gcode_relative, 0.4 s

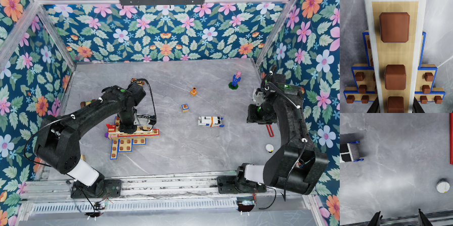R 227 -362 172, 14 -2 -99, -17 -99 -1, 43. L 232 166 112, -1 3 -100, -100 -1 1, 32. Camera -148 10 877, 51 -2 -86, -3 -100 1

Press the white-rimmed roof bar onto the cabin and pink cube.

T1 G91 G1 X0.0 Y0.0 Z0.0 A0.0 B0.0 C0.0 S42.1
T2 G91 G1 X-0.5 Y-0.2 Z-5.0 A0.0 B0.0 C0.0 S0.0
